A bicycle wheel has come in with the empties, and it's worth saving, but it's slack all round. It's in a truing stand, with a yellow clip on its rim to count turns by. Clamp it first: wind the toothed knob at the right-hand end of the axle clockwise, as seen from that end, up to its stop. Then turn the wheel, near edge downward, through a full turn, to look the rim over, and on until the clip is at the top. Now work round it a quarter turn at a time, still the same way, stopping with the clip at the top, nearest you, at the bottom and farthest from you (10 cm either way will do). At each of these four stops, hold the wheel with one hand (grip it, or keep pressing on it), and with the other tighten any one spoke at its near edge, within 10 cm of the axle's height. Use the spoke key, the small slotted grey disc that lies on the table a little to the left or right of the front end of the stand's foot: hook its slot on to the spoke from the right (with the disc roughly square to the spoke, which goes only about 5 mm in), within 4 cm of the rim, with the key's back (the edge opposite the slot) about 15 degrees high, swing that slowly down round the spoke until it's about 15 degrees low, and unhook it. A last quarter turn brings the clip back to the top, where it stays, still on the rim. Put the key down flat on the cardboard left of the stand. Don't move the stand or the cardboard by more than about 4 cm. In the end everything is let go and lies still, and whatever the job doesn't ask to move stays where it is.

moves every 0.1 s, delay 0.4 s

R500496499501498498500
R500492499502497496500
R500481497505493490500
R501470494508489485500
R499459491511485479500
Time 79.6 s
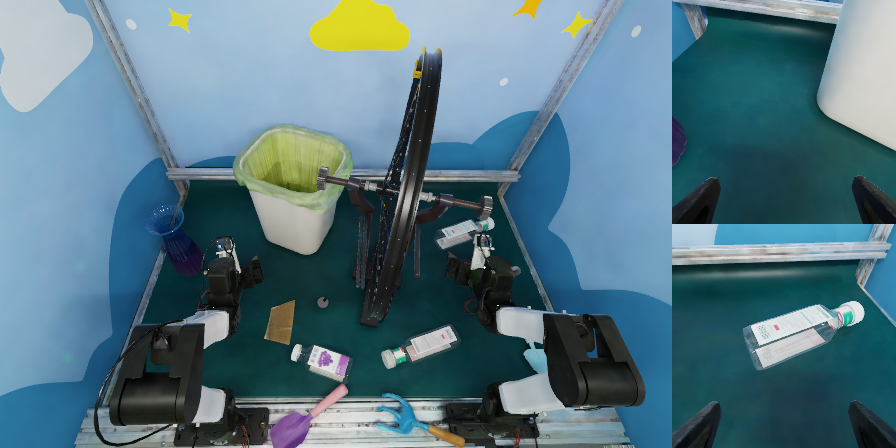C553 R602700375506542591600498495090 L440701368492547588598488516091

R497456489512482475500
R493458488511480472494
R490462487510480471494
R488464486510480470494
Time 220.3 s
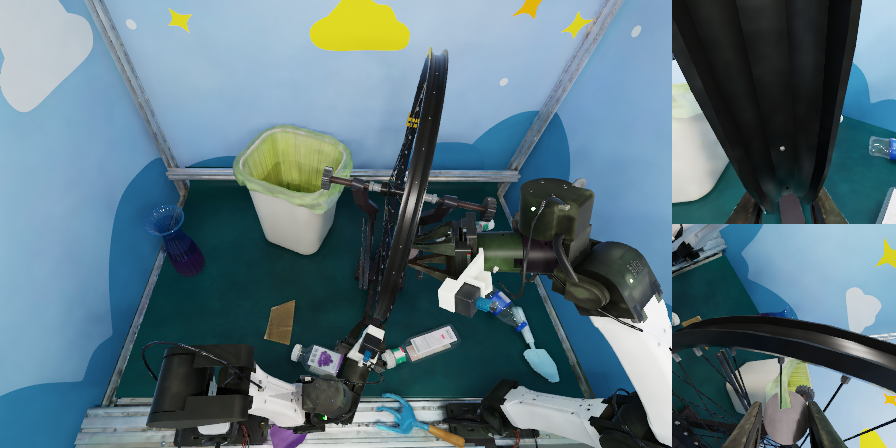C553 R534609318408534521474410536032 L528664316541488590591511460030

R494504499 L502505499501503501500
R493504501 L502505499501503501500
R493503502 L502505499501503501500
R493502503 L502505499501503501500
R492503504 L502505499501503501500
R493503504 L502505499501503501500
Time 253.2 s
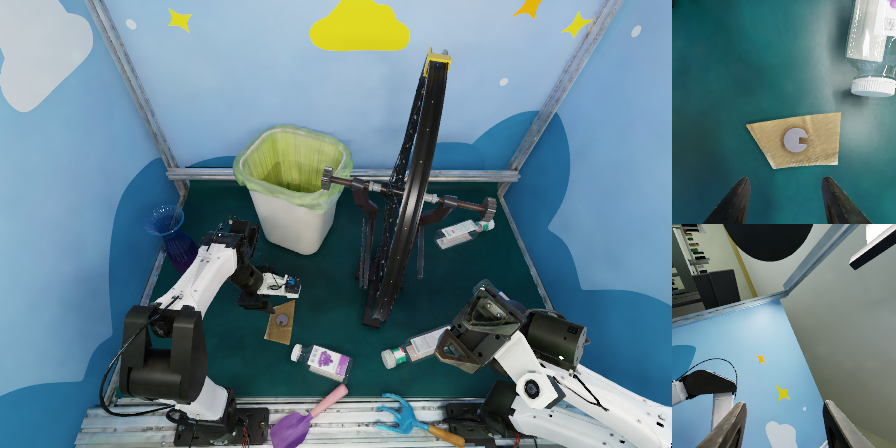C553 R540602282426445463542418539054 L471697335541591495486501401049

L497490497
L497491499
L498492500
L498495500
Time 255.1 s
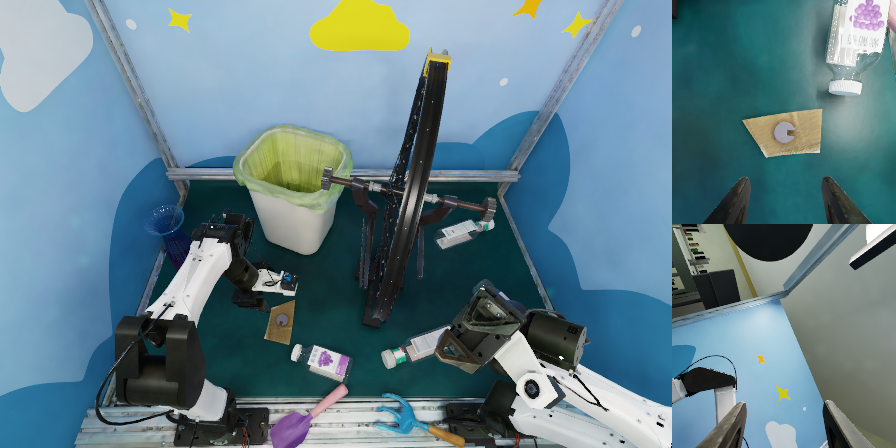C553 R540602282426445463542418539054 L470691332540591492485498401049

done
